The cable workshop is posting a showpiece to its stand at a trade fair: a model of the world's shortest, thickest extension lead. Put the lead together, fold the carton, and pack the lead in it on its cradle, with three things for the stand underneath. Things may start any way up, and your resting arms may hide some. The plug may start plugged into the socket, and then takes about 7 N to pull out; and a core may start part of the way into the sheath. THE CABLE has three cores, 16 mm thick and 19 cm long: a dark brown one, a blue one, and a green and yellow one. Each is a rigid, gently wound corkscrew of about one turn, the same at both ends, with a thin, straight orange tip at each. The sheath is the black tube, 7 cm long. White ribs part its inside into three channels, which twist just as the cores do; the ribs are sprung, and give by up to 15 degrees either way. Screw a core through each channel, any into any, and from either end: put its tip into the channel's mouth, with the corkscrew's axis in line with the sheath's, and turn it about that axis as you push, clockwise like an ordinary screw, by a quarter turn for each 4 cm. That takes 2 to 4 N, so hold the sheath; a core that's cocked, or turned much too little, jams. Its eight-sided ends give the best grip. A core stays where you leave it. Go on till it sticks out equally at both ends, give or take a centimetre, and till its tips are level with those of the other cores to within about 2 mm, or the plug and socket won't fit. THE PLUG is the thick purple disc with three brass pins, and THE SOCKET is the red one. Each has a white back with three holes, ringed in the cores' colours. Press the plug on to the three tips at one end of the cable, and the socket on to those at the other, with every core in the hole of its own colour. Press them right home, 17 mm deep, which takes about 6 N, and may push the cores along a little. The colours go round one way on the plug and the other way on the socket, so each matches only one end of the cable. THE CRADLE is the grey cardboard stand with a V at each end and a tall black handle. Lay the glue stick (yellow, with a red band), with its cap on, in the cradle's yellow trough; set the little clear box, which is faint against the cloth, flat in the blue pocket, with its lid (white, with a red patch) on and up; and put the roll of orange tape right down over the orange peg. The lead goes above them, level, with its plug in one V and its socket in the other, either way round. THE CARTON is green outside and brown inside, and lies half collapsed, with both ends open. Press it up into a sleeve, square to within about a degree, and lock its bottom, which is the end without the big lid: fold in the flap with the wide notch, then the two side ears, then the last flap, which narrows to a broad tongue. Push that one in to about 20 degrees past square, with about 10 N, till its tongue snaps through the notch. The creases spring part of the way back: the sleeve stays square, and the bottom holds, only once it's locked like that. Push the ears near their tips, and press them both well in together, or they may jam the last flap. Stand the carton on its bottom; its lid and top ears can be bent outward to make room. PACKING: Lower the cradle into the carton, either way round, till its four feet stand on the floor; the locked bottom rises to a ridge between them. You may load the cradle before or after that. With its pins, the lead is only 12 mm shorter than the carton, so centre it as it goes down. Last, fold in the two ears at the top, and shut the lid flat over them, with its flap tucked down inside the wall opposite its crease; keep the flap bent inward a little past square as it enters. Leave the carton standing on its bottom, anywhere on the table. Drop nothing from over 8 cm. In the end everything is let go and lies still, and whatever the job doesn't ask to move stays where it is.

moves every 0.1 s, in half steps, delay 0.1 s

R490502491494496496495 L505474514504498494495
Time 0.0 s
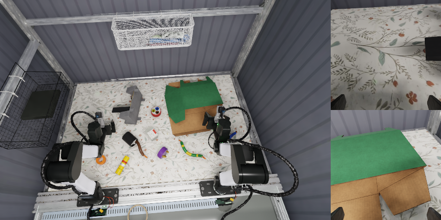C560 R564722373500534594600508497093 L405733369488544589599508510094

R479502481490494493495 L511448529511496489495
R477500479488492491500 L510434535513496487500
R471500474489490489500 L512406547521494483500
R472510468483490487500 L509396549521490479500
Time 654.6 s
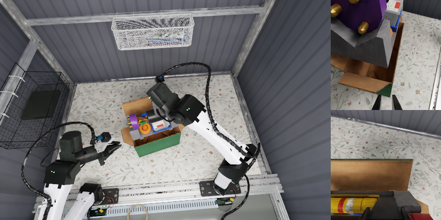C560 R492658352477570568595500532034 L449680314575547546552502414012

R492504504
R492504504
R492504504
R492504504
R494504506
R494504506
R494504504
R492504504
R492504504
R492504504
R492504504
R492504504
R494506502500496504490
R494506500500496506490
R494514500500496506490
R496514502502496506490
R496514500502496508490
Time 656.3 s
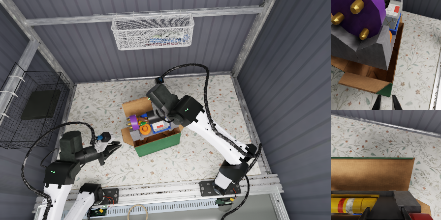C560 R492661352478571567595499532034 L449680314575547546552502414012

R496516498502496508490
R494516496502496508490
R494518496502498508490
R494518496500498506490
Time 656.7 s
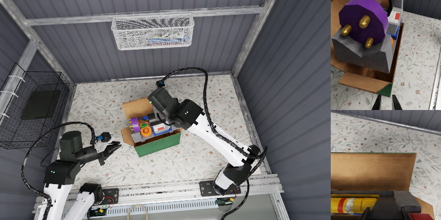C560 R493665351478571567595499532034 L449680314575547546552502414012

R496520498498500506490
R494526500496500506490
R492532502492500506490
R488540503488498503490
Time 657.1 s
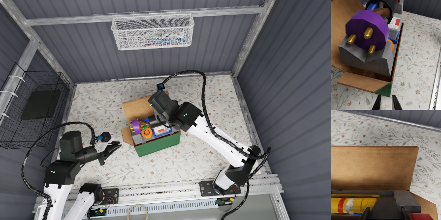C560 R493670351479572566595499532034 L449680314575547546552502414012

R486540507486498503490
R483542509486498501490
R483548511486498499490
R483552509484498497490
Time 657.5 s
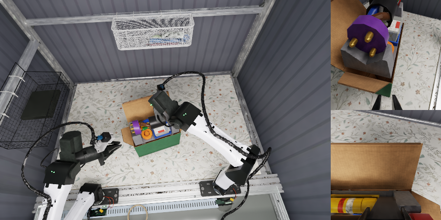C560 R493672351478574564595501532034 L449680314575547546552502414012

R485552509484498497490
R488548507486498497490
R488544505486498497490
R488540503488498497490
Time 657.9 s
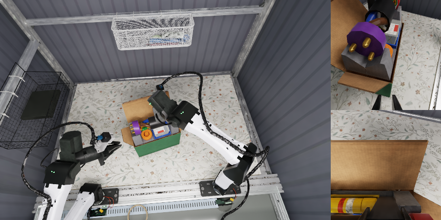C560 R492674352478576562595501532034 L449680314575547546552502414012

R488538503488498497490
R494528500492498498490
R496518498494498498490
R498518498494498498490
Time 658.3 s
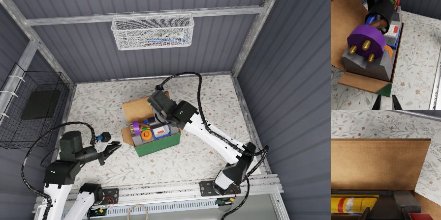C560 R492675352479576561595500532034 L449680314575547546552502414012

R496518498494498498490
R498518498494498498490
R498518500494498498490
R496518498494498498490
R496518498494498498490
R498518498494498498490
R498518498494498498490
R498518498494498498490
R496518498494498498490
R496518498494498498490
R496518498494498498490
R498518498494498498490
R494528500492498500490
R492536502492498502490
R492548504492498502490
R492552506492498502490
R492550506492498502490
